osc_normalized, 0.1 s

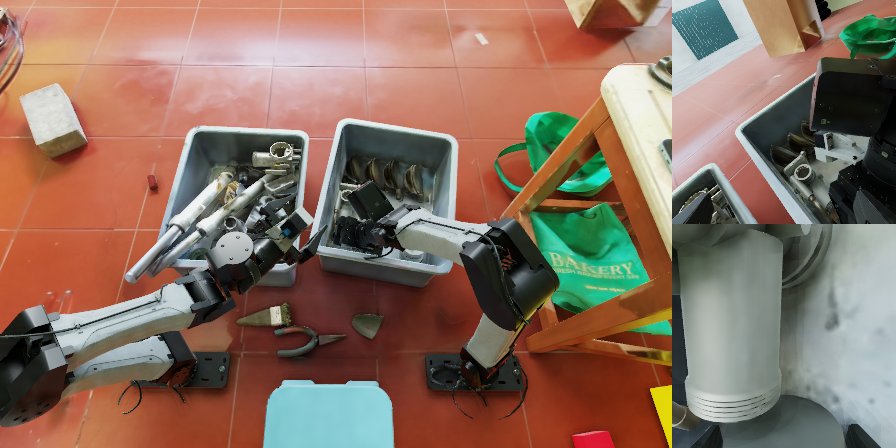R 294 -44 35, 25 39 -88, -11 -90 -43, 71. L 256 42 236, 77 -63 -9, -60 -68 -41, 82. Camera -121 -12 903, 47 0 -88, 1 -100 1

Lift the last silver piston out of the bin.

[-0.001, -0.001, 0.006, 0.000, 0.000, 0.000, -0.50, 0.000, 0.000, 0.000, 0.000, 0.000, 0.000, -0.73]
